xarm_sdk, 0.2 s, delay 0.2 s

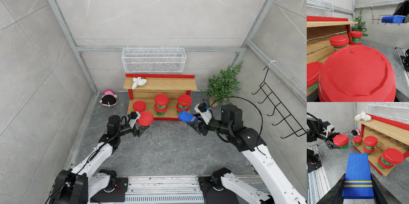R 234 -135 317, 55 70 -46, 78 -62 -1, 49. L 285 108 218, 48 -86 -17, -87 -49 1, 77. Camera -118 64 879, 64 -1 -77, -1 -100 0
right.set_servo_cartesian([233.6, -135.2, 317.3, -178.3, -62.9, 50.2])
right.set_gripper_position(444)
left.set_servo_cartesian([285.1, 107.8, 218.4, 175.3, -80.1, -56.0])
left.set_gripper_position(691)

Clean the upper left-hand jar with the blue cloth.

right.set_servo_cartesian([303.1, -136.9, 336.3, -178.6, -63.9, 34.1])
right.set_gripper_position(62)
left.set_servo_cartesian([303.8, 165.1, 202.9, 179.2, -80.7, -45.5])
left.set_gripper_position(320)
